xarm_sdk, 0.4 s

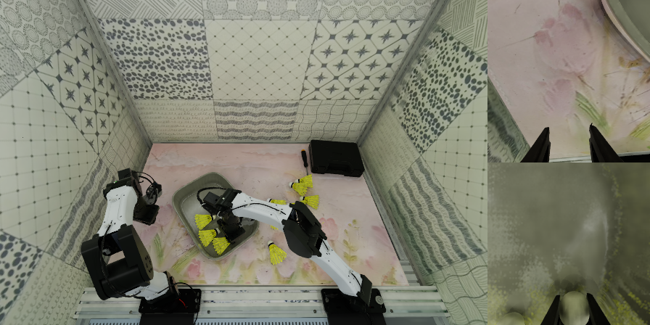R 205 111 23, -18 3 -98, -79 -60 13, 25. L 248 420 108, 8 6 -100, -25 -96 -8, 37. Camera -106 62 878, 63 0 -77, 0 -100 0
right.set_servo_cartesian([205.3, 110.7, 23.0, 172.6, 7.5, -53.9])
right.set_gripper_position(233)
left.set_servo_cartesian([248.4, 420.0, 108.1, -175.3, -3.2, -14.9])
left.set_gripper_position(347)

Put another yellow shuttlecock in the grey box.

right.set_servo_cartesian([205.0, 109.9, 22.4, 172.5, 7.4, -53.9])
right.set_gripper_position(339)
left.set_servo_cartesian([248.5, 419.7, 108.2, -175.3, -3.3, -15.0])
left.set_gripper_position(352)
